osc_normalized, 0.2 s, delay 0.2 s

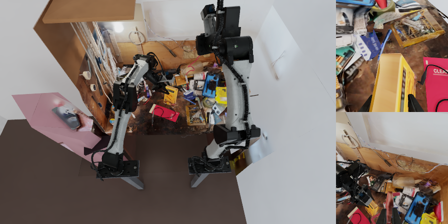R 368 -177 453, 82 22 -53, 25 -97 -1, 7. L 418 -46 88, -29 -71 -65, -93 36 2, 39. Camera -193 -33 889, 50 0 -87, -4 -100 -2

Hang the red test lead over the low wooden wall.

[0.104, -0.121, 0.000, 0.009, -0.028, -0.060, 1.00, 0.000, 0.000, 0.000, 0.000, 0.000, 0.000, 0.31]
